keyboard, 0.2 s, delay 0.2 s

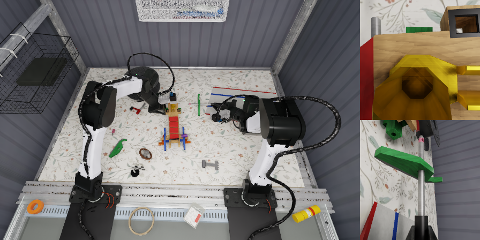R 161 741 588, -72 27 64, 3 -91 42, 13. L -88 801 599, 50 87 -2, -2 -1 -100, 21. Camera 818, -1 83 56, 100 1 0

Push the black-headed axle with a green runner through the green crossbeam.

R> x13 L> r12 i4 x21
